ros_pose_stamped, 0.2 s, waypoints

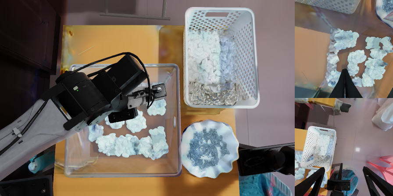R 278 -448 319, 47 1 -88, 1 -100 0, 92. L 231 13 118, 4 -24 -97, -100 -7 -2, 1. Camera 165 -30 651, 13 -1 -99, -13 -99 0
right_pose: {position: {x: 0.2777, y: -0.4476, z: 0.3186}, orientation: {x: -0.970, y: -0.007, z: -0.244, w: 0.002}}
right_gripper: {position: 0.0920}
left_pose: {position: {x: 0.2312, y: 0.0132, z: 0.1177}, orientation: {x: 0.727, y: -0.676, z: 0.098, w: 0.074}}
left_gripper: {position: 0.0013}

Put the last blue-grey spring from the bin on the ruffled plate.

right_pose: {position: {x: 0.2776, y: -0.4475, z: 0.3187}, orientation: {x: -0.970, y: -0.007, z: -0.244, w: 0.002}}
left_pose: {position: {x: 0.1991, y: -0.0057, z: 0.1850}, orientation: {x: 0.725, y: -0.662, z: 0.141, w: 0.129}}
left_gripper: {position: 0.0000}
